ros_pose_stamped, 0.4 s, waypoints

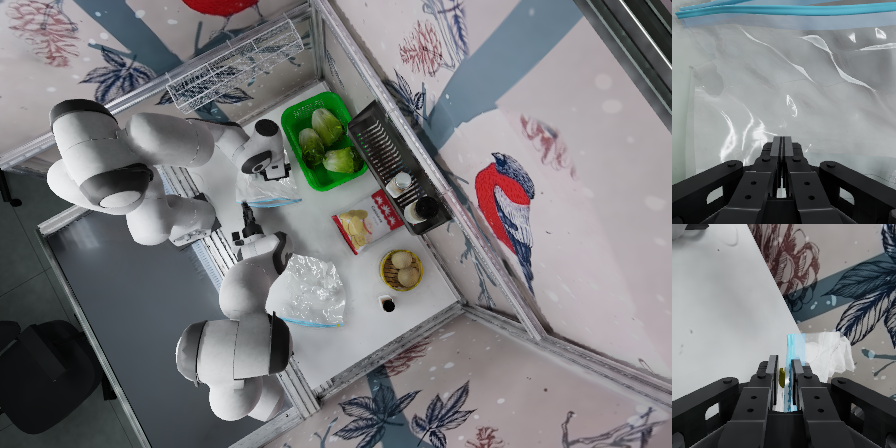R 206 222 90, 13 94 -30, 44 21 87, 10. L 368 271 45, -21 -12 -97, -94 31 16, 1. Camera 430 -113 1177, 4 8 -100, 86 -51 0
right_pose: {position: {x: 0.2059, y: 0.2216, z: 0.0899}, orientation: {x: -0.224, y: -0.775, z: -0.585, w: 0.083}}
right_gripper: {position: 0.0097}
left_pose: {position: {x: 0.3682, y: 0.2710, z: 0.0446}, orientation: {x: 0.585, y: -0.802, z: -0.011, w: 0.122}}
left_gripper: {position: 0.0012}

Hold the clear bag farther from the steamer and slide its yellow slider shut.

right_pose: {position: {x: 0.1886, y: 0.2302, z: 0.0932}, orientation: {x: -0.218, y: -0.779, z: -0.581, w: 0.090}}
right_gripper: {position: 0.0000}
left_pose: {position: {x: 0.3645, y: 0.2746, z: 0.0385}, orientation: {x: 0.587, y: -0.800, z: -0.015, w: 0.123}}
left_gripper: {position: 0.0002}
